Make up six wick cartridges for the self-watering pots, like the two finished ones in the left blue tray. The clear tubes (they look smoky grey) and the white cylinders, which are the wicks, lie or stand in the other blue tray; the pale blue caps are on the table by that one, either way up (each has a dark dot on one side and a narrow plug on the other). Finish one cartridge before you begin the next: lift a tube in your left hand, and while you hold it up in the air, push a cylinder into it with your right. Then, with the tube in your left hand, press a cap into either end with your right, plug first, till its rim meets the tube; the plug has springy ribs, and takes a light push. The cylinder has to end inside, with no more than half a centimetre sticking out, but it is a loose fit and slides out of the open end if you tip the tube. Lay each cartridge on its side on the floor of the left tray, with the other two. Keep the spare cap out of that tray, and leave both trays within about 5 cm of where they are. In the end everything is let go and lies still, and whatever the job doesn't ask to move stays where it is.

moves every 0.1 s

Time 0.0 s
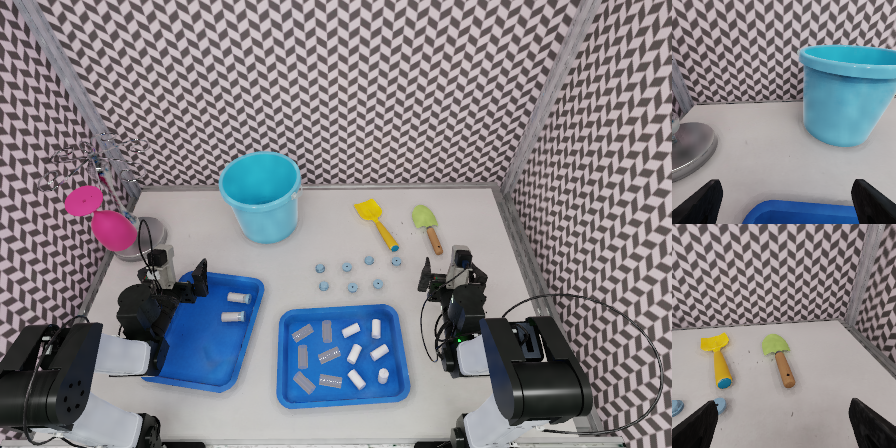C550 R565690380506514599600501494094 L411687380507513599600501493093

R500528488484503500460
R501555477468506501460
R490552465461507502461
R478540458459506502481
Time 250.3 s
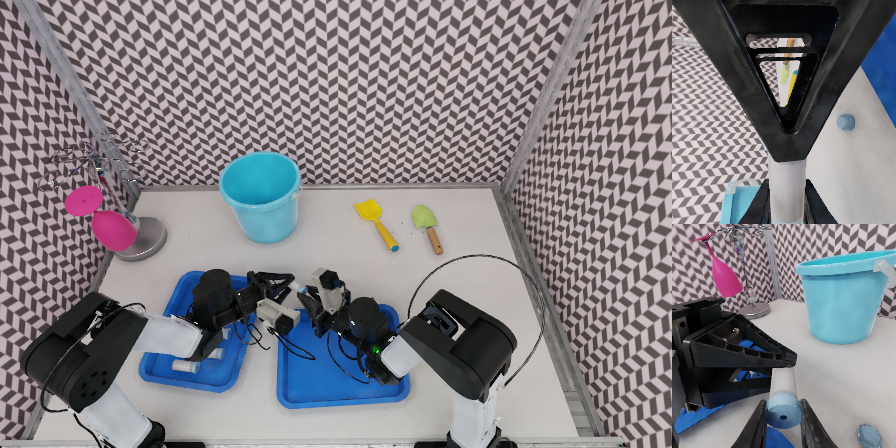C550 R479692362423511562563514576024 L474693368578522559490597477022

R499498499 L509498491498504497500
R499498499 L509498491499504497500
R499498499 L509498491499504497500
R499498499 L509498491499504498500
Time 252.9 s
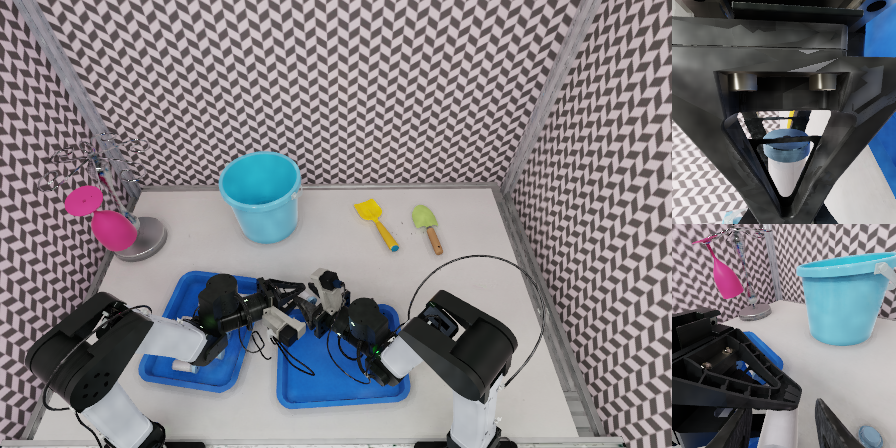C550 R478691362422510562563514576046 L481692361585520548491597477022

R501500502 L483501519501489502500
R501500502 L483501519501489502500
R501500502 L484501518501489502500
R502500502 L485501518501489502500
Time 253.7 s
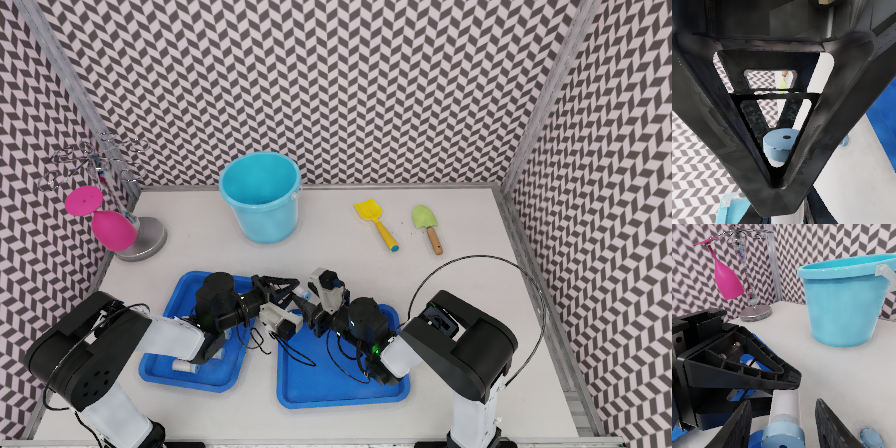C550 R478691362422510562563514577046 L477693365581522555491596475022

R501502500 L500496502
R501502500 L501496501
R501502500 L501496500
L501496500
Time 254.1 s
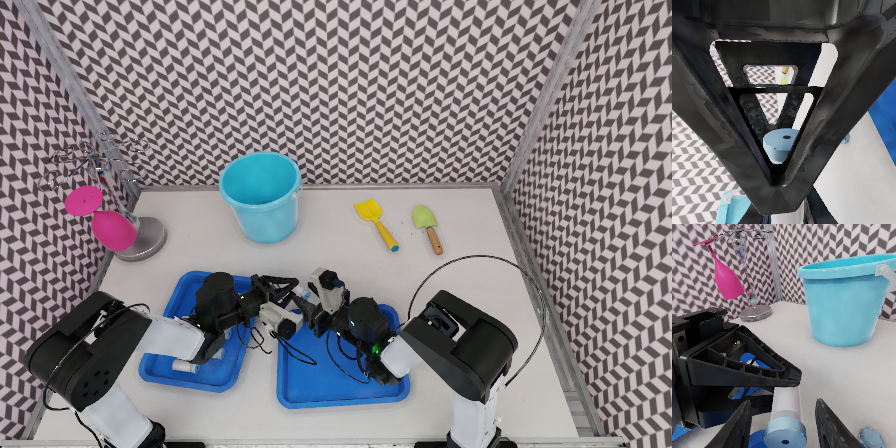C550 R478691362422510562563514577046 L477693366580522556491596475022

R501502500 L501497500
L501497499
L501498499
hold
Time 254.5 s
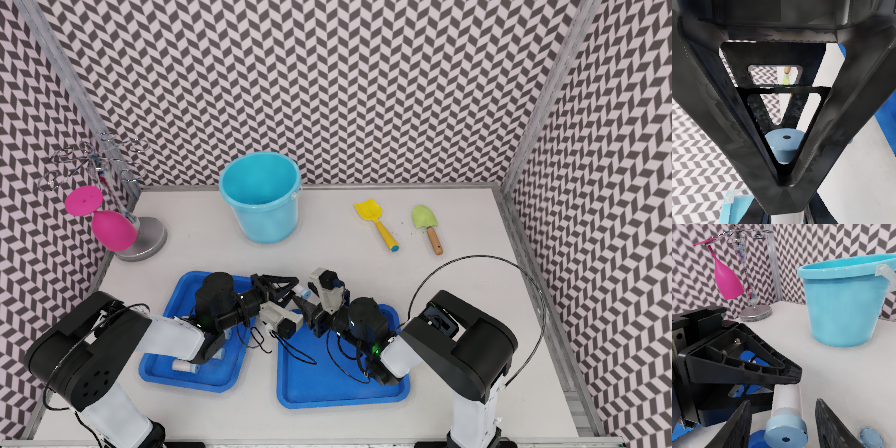C550 R478691362422510562563514577046 L477693366580521556491597476022

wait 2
R506500494 L499500500500502500500
R512499488 L497501502
R520503481499500498500 L491507506497501502500
R524506477497500497500 L487513510495500503500
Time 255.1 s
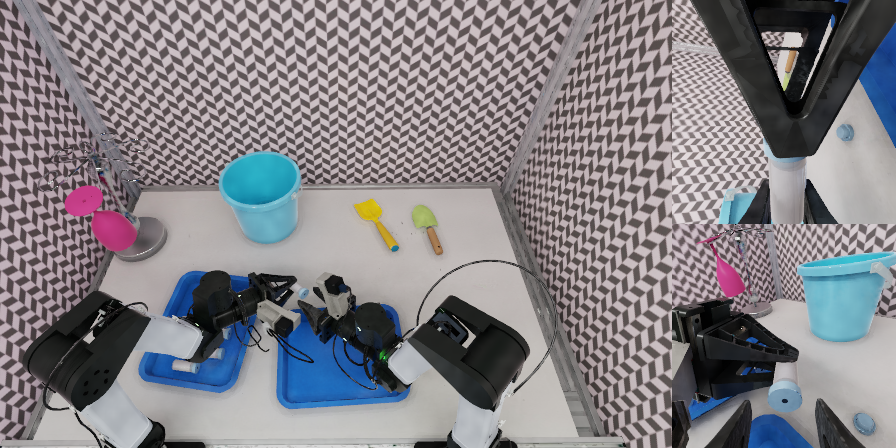C550 R482691357422511562563514576046 L475692367580521556492597476022

R527532474489499486500 L483526500487500508500
R528556472481498476500 L482539489480500512500
R538548464479497469494 L470541474472499516500
R549534453479496465494 L457537465467496518500
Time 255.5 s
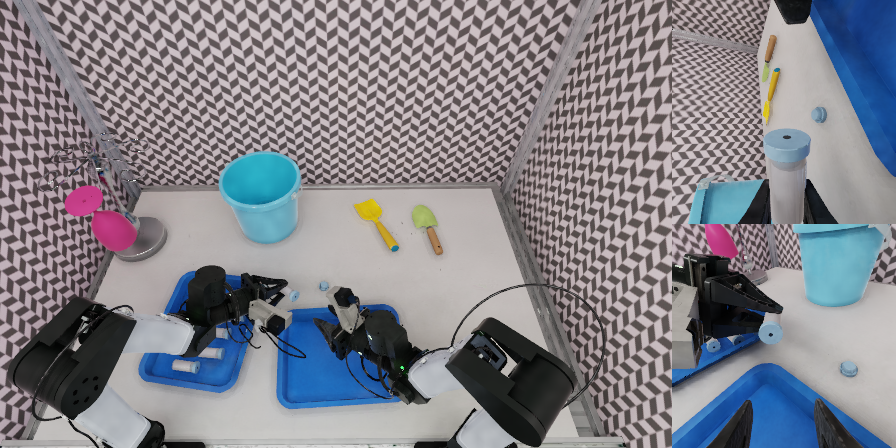C550 R491696349425531559565513575043 L468697366576535555485591462022

R548496455487495471500 L443532459464493521500
R541476461492495475500 L438534453460493523500
R530486472491496477500 L434534453457492524500
R520495480491497480500 L431530454456491524500
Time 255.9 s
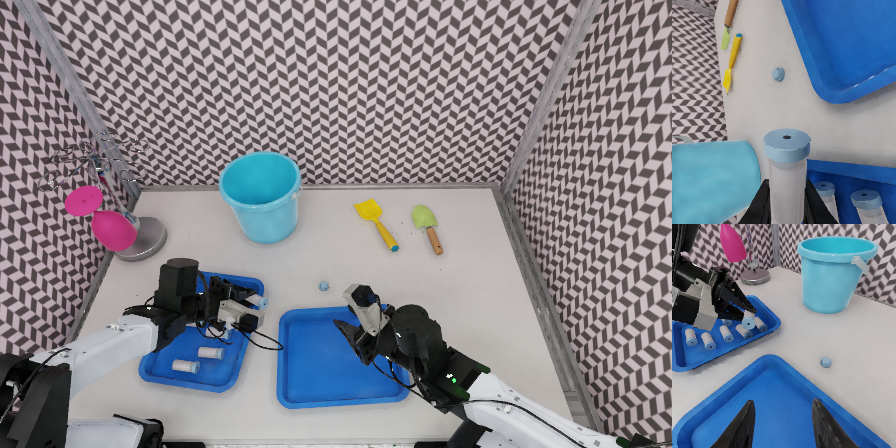C550 R501677340427536558564503577041 L449698360561561550478575437022

R514514486490498483500 L431529452455490524500
R509524490491498486500 L432529448455490524500
R506519494494499490500 L432527448455490524500
R503510497497499494500 L431526451455490523500
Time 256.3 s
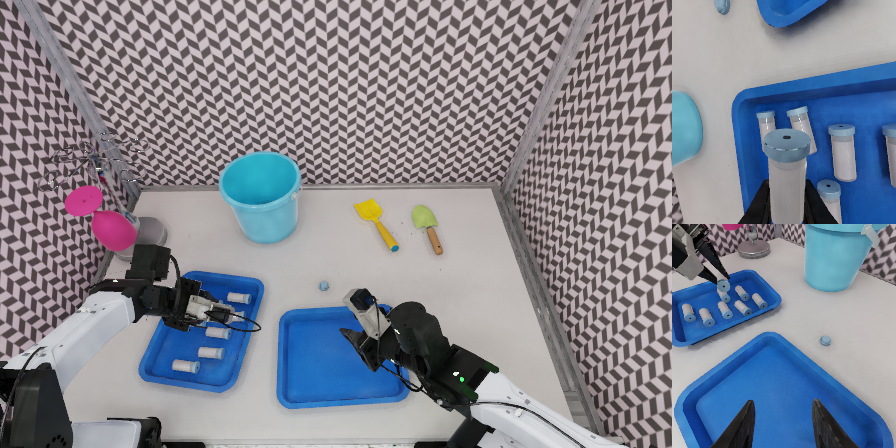C550 R504682337431549554563503578041 L427700354540585534477545414022

R501505499498499496500 L437525457458491520500
R501502501 L444523460462492517500
L459523464468495512500
R499497501 L469522468473496509500
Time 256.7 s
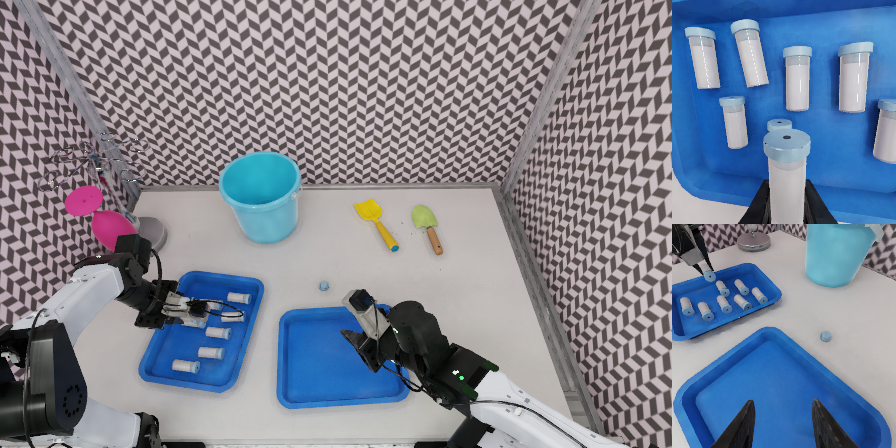C550 R504683337432551553562502578041 L410705350523597513484517403022

L483518471479499505500
L492514474484501503500
L497509478488502501500
L499507480489502500500
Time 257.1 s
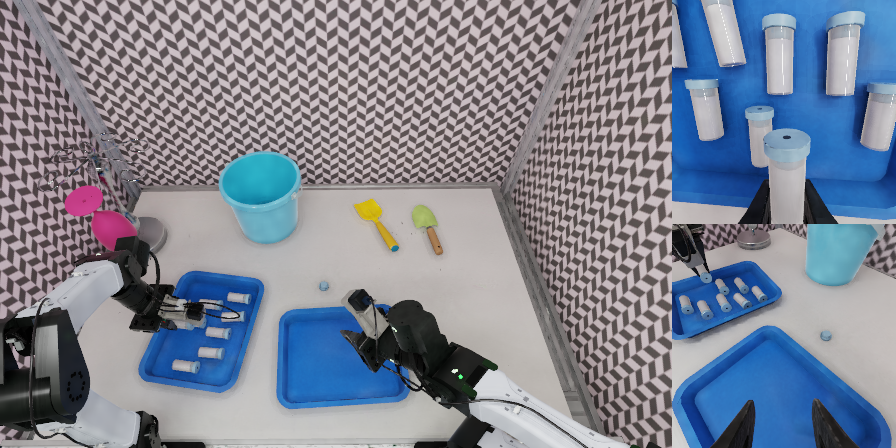C550 R504683337433552553562501578041 L407708348519598507486510402022

L500507480489502500500
L501507480489502499500
L501507480489502499500
L501507480489502499500
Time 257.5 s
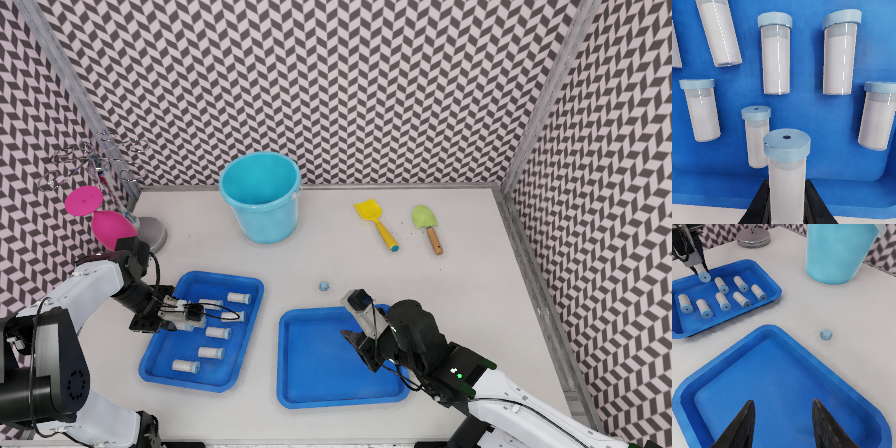C550 R504683337433552553562502578041 L407708347519598505485508401022

L501506482490501499500
L501503486493501499500
L501501490495500500500
L501500494
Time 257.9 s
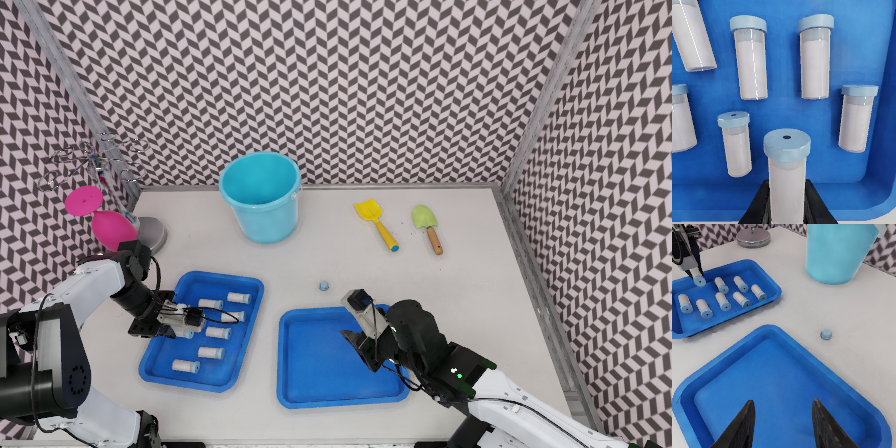C550 R504683337433552553562502578041 L407709344519598498484501401022

L500500497
hold
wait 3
L500504505502500500500
L499507509504500500500
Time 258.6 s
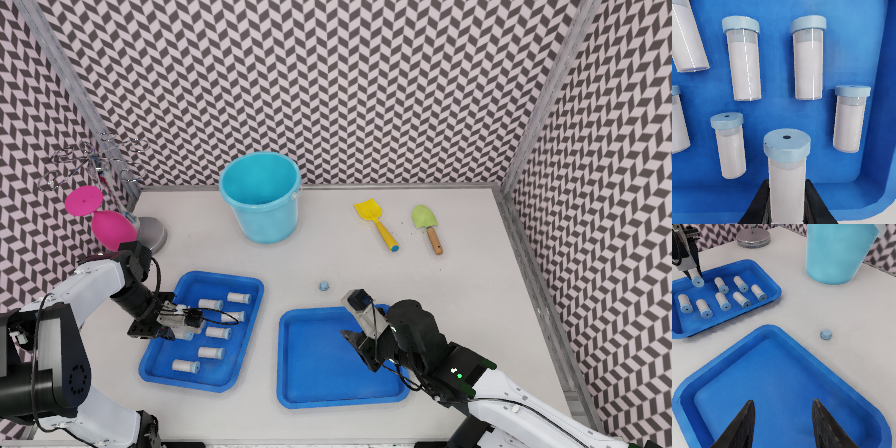C550 R504683337433552553562502578041 L407710343519598497484500401022

L499515508504500500500
L499521506504500500500
L500525501502500500500
L500524501501500500500
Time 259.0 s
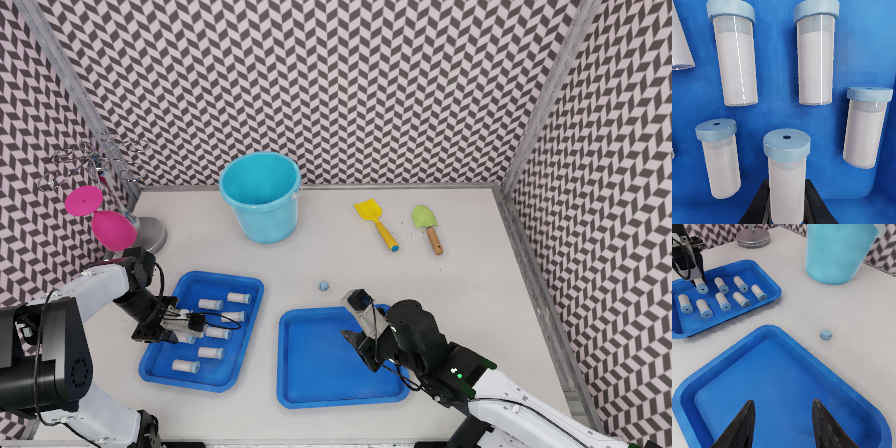C550 R504683337433552553562502578041 L407714343519598497484500401022

L500519502
L500515502501500500500
L500510502
L500506502
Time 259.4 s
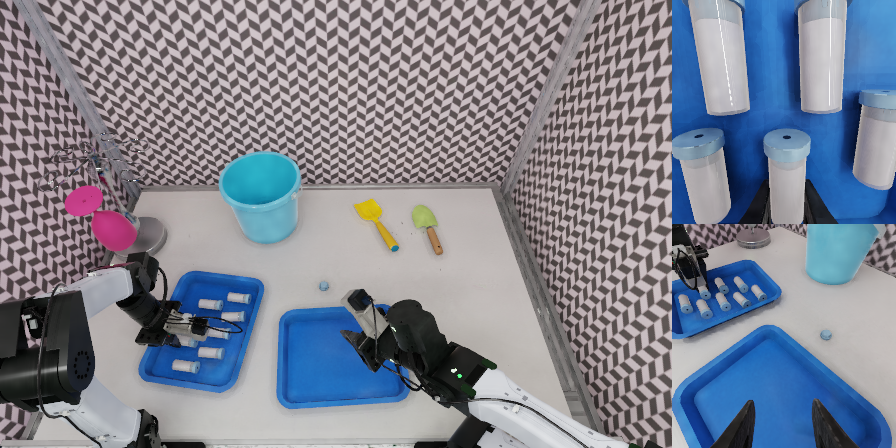C550 R504683337433552553562502578041 L407719343519598496484499401022

L500504501
L500503500
L500503500
L500503500
